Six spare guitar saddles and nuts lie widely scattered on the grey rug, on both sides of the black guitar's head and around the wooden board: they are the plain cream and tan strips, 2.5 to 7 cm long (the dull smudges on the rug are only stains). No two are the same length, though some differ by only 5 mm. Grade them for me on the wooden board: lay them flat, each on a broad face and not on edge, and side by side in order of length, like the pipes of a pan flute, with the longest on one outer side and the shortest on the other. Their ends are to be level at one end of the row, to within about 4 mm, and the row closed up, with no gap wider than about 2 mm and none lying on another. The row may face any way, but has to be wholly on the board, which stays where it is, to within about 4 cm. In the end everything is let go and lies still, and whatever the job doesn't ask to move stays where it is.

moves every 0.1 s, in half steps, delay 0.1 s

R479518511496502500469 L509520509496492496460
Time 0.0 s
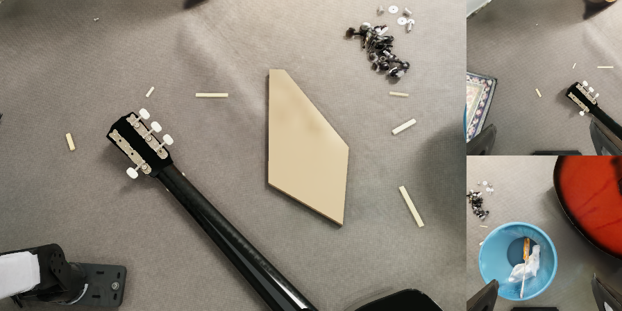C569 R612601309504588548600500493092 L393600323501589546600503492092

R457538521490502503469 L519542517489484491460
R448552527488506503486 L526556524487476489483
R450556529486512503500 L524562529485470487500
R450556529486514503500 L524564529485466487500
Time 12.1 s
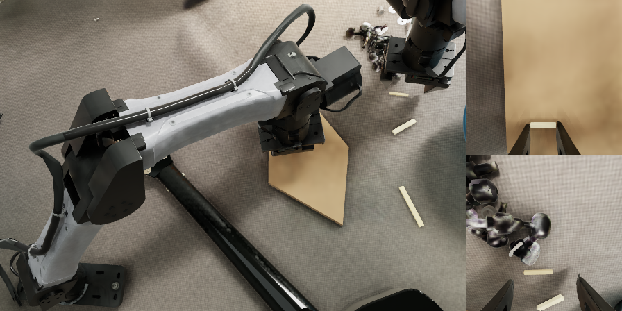C569 R550673338502600498597498477061 L498674311495600496599505512024

L508494498
L508494498
L508494498500502496519
L506494498500502496519
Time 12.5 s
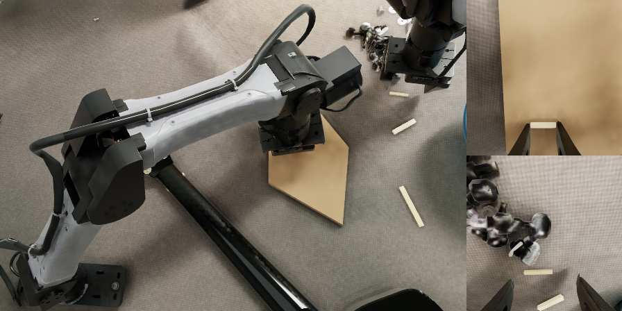C569 R550673338502600498597498477061 L498674311496600497599505511027

L506494498500500498511
L504496498
L504496498
L504496498
L508466499503500492500
L512436503507500486500
L516408507511500479500
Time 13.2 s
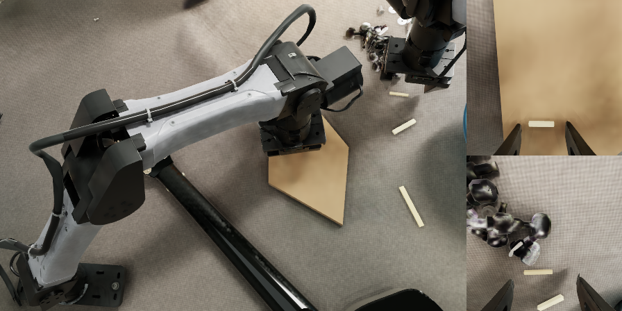C569 R550673338502600498597498477061 L499674311497600497599503511042

L513410511513498479500
L483414517509484485500
L453426517504470494500
L425444519500458498500
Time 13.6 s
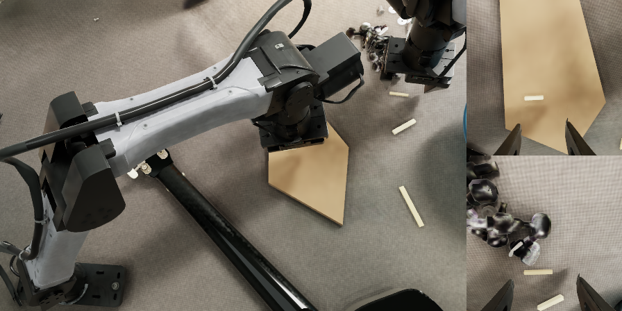C569 R550673338502600498597498477061 L501664310505600500599495511042

L409456526500452496500
L420464529502456496500
L424466531502456496500
L420470529502456498500
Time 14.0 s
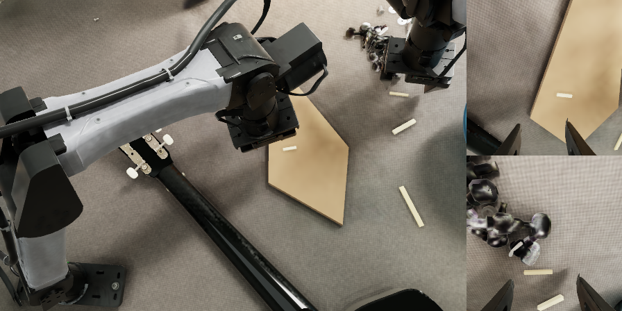C569 R550673338502600498597498477061 L488660311504600498595496530042

L430474526502460498500
L426472529504458496500
L420472527504456496500
L427472525504460498500
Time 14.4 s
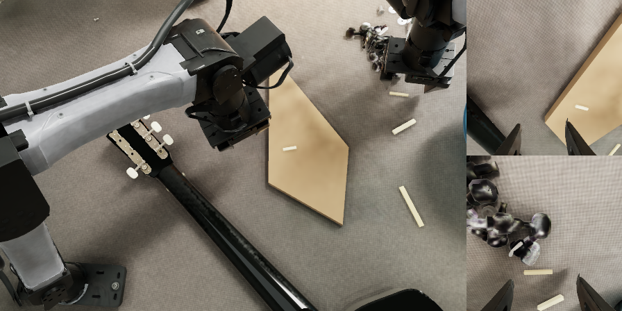C569 R550673338502600498597498477061 L477659313504600497589498546042

L426472527504458496500
L419476525504456498500
L425478523502460498500
L423478525504458498500
